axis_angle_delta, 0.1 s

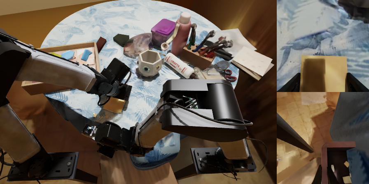R 95 150 -48, 24 67 -70, 94 -34 0, 10. L 304 68 16, 50 -16 -85, -31 -95 0, 80. Camera -84 8 558, 57 -4 -82, -4 -100 2

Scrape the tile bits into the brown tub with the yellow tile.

right gripper: 0.0
left position: 0.1 0.3 -0.2; rotation: -0.03 -0.72 0.70 2.1; gripper: 3.9
